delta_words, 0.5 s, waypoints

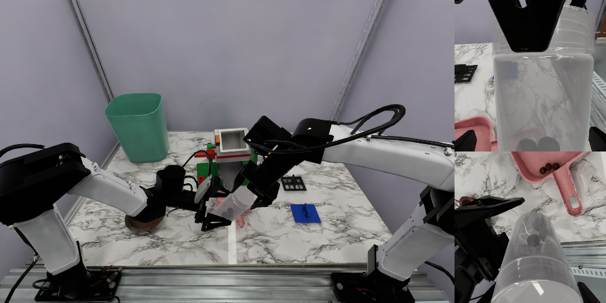R 51 439 334, -49 87 3, 78 46 -43, 62. L 9 507 346, 98 21 -7, -7 -1 -100, 94. Camera 636, 1 64 77, 100 -1 0

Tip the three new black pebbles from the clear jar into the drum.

R away 1 tipaway 0 close 11 L right 4 up 7 near 3 tipright 1 close 18
